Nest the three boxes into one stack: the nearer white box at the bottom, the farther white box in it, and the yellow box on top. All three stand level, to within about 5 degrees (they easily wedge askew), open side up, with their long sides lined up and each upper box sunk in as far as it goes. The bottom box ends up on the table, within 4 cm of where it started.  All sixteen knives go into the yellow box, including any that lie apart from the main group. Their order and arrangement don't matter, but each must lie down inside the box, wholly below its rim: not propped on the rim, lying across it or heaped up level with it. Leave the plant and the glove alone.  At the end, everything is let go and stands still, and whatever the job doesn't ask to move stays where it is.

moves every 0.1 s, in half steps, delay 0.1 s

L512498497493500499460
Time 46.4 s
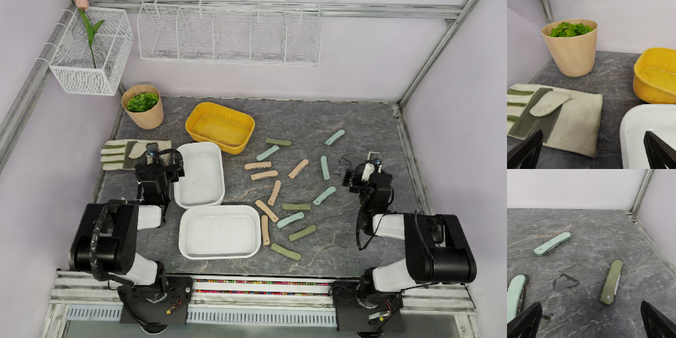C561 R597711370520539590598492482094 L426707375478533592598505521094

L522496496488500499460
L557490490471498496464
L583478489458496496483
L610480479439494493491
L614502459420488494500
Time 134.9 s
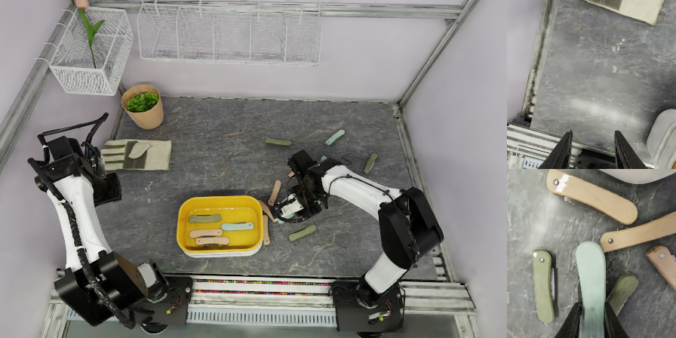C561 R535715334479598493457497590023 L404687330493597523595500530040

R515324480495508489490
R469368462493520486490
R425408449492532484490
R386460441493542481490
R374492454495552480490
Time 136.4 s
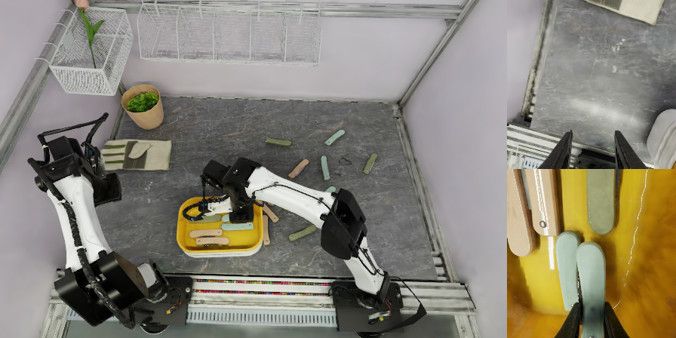C561 R494710325500600498494502600023 L404687330493597523595500530040

R505506506503504496490
R507504506502504495490
R507504506502504495490
R507504506502504495490
R507502506502504495490
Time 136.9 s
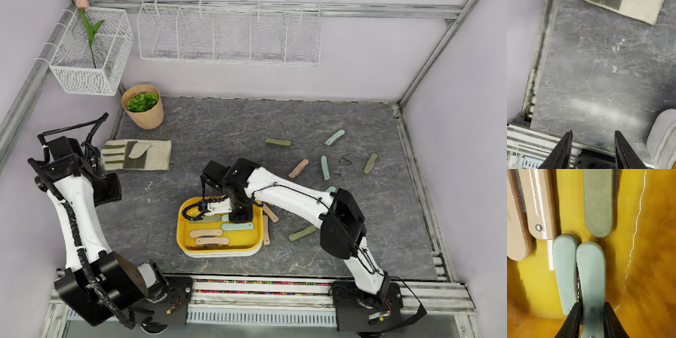C561 R494710325500600498495502600023 L404687330493597523595500530040

R507500506
R507500506
R507500506
R507498506
R507498506
R507498506
R507484506504502498517
R507470506504502498517
R511430510506512504514
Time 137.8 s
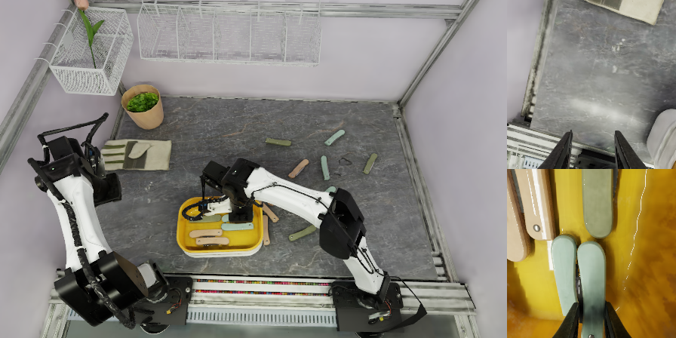C561 R494710325501600498495502600038 L404687330493597523595500530040

R515390517509522509500
R534382535508550512500
R554382548507576514500
R575402560504596514500
R580418566504606514500
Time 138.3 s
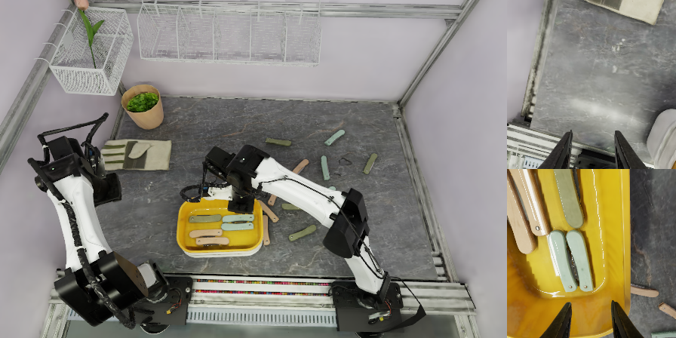C561 R497696331495600502524499597038 L404687330493597523595500530040

R576440566503610512500
R573458565500610509500
R570486558496612506500
R568504554495612503500
R559522545494612501500
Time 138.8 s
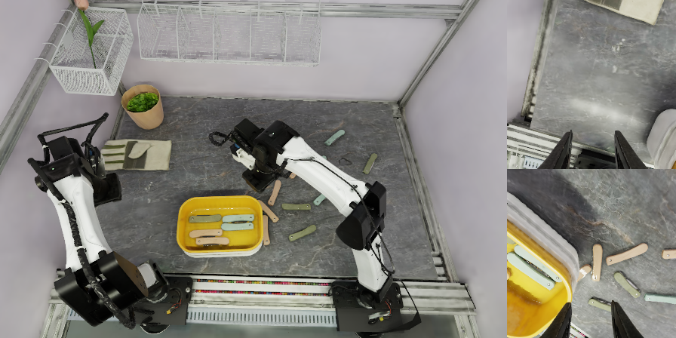C561 R510693344494600504579502561038 L404687330493597523595500530040

R548530546496612502500
R541550545497612499500
R539564544496614497500
R534588544496606495500
R531610543493600494500
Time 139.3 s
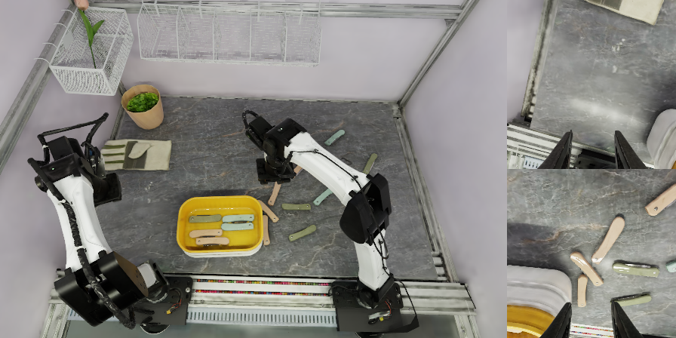C561 R518704350498600500600502500039 L404687330493597523595500530040

R523612535496576495500
R514602529499554498500
R501568521505532502500
R496544520508520503500
R498520519508512503500
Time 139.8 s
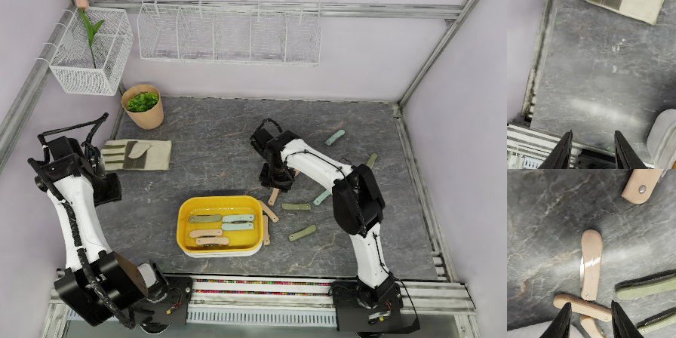C561 R521723353501600496595498468039 L404687330493597523595500530040

R502510514505508502500
R507508510
R509506505
R508506503
R510504502
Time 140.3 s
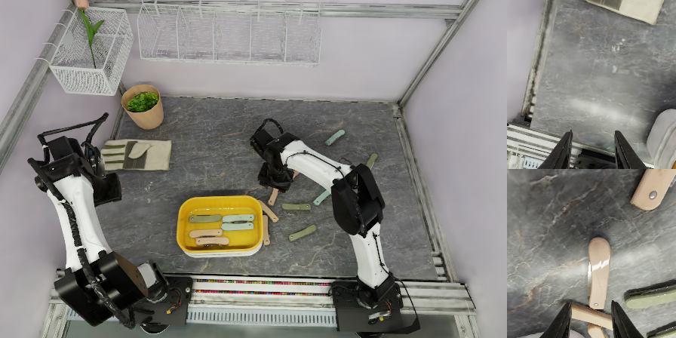C561 R520723354499600499594500466039 L404687330493597523595500530040

R510504502
R510504502
R510504502
R511504504
R511504504
R511504504
R510504502
R513514500
R515522499
R517534499
R514540502
R510538506
